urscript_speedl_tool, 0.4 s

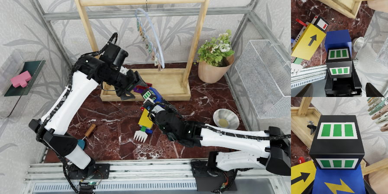R 43 627 385, -26 32 91, 69 -60 40, 54. L -44 543 405, 60 78 14, 72 -61 32, 70. Camera 867, -2 83 56, 100 3 0

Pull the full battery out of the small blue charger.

speedl(in_tool([0.000, 0.000, 0.000, 0.00, 0.00, 0.00]), a=5) # right
rq_move(220) # right
speedl(in_tool([0.006, 0.005, 0.013, -0.01, -0.06, -0.11]), a=5) # left
rq_move(62) # left
